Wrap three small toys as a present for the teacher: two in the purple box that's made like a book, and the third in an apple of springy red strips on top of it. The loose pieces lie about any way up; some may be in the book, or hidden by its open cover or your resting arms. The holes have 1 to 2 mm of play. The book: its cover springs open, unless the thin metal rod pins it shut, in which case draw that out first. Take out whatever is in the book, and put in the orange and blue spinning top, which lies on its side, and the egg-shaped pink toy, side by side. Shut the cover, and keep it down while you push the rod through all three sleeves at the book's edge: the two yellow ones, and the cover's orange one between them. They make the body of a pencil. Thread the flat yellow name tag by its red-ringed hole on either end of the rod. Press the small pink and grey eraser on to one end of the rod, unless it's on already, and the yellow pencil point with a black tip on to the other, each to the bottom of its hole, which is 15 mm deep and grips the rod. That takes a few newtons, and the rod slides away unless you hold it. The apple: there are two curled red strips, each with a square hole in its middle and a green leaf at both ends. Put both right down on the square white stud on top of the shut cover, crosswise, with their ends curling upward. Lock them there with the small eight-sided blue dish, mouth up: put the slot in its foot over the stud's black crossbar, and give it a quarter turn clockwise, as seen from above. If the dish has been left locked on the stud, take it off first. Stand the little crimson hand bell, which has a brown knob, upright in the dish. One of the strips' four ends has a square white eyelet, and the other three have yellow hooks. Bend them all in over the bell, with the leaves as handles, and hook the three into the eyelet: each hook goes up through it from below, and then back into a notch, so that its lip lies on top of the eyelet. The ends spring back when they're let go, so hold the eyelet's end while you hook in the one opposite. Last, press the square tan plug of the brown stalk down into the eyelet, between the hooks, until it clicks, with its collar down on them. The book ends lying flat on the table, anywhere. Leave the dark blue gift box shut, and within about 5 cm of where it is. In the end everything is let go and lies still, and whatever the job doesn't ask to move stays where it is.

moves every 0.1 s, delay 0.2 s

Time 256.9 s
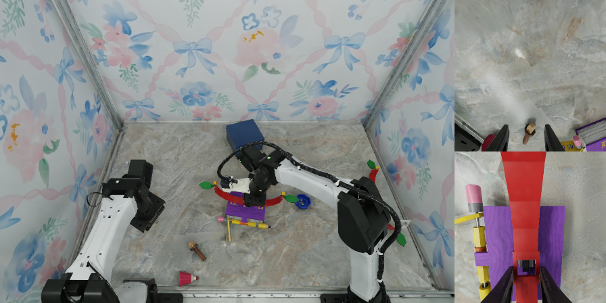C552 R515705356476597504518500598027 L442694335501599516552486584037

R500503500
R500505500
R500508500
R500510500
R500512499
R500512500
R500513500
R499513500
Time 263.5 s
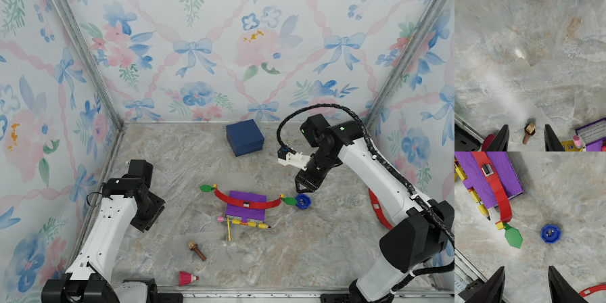C552 R559676354483598506562506578046 L442693335501599516552486584037

R539490507510514502500
R531487509511512502500
R529488510512511502500
R532492509512511502500
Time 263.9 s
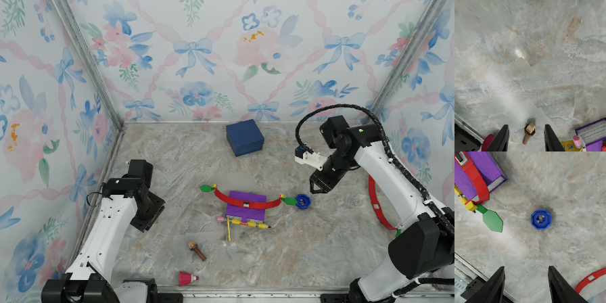C552 R571677354484598508573506568046 L442693335501599516552486584037

R538495508511513501500
R530492510512511501500
R527493511512509501500
R531496511512510500500
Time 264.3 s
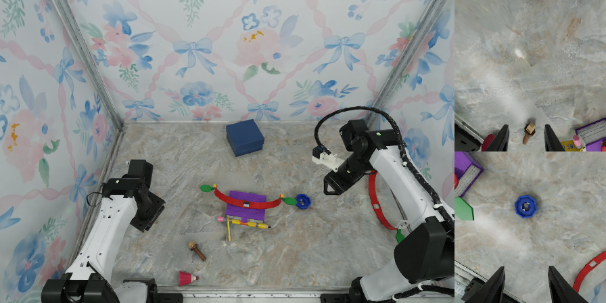C552 R582680354486599509582506557046 L442693335501599516552486584037

R538499510512512500500
R529495511512509500500
R528495512513508499505
R530497513513508499505
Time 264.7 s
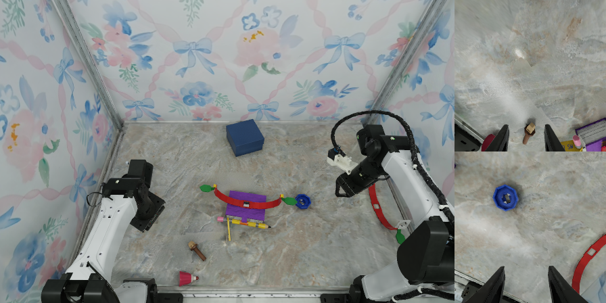C552 R593685353488599511589506544047 L442693335501599516552486584037

R537502511512510499500
R530497511512508499500
R528499513512507498500
R529502514512508498500
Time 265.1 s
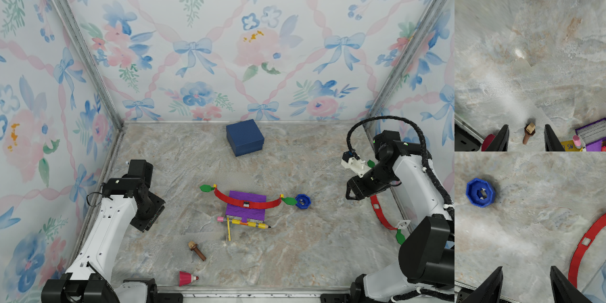C552 R604689353489599513594506533051 L442693335501599516552486584037

R536507513511510498500
R530503513511508498500
R529506515510507497500
R531509516510507497500
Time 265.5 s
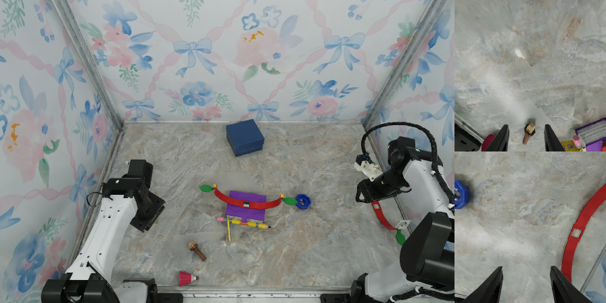C552 R612693352491598515597505522051 L442693335501599516552486584037

R537514515509509497500
R531508514509507497500
R529508515510507496500
R528508516510506496500
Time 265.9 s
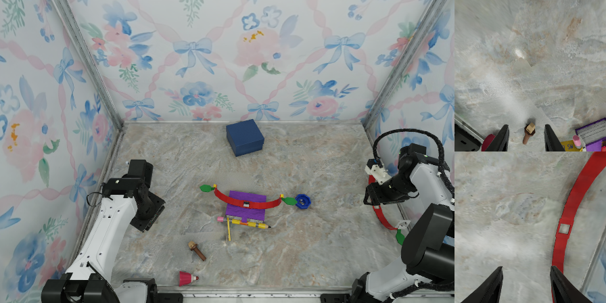C552 R621700352493599515599505512051 L442693335501599516552486584037

R529510515509507496500
R525506514509506496500
R520503514509504496500
R518501514509503496500
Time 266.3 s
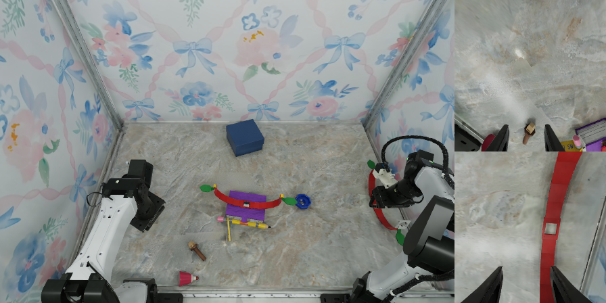C552 R628706352494598516600505505051 L442693335501599516552486584037

R518502513509503496500
R516502512508503496500
R514499512508503496500
R513497513508503496500
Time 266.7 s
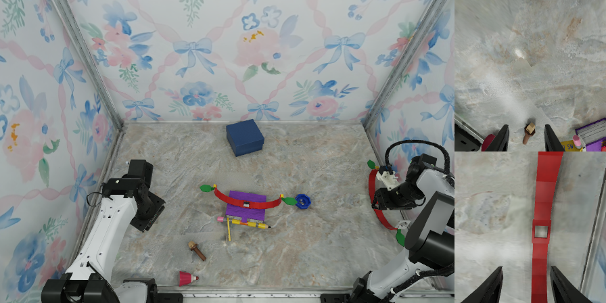C552 R631709353495598517600505502051 L442693335501599516552486584037

R513497513508503496500
R513498512508503496500
R513497511508502496500
R511495511507502496500
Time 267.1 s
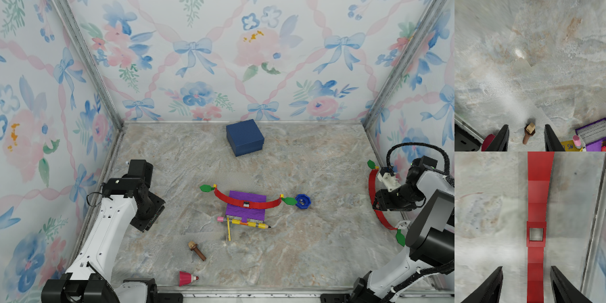C552 R633711353496598518600504500051 L442693335501599516552486584037

R510493511507501496500
R508491511507501496500
R508490511507501496500
R508490511507501496500
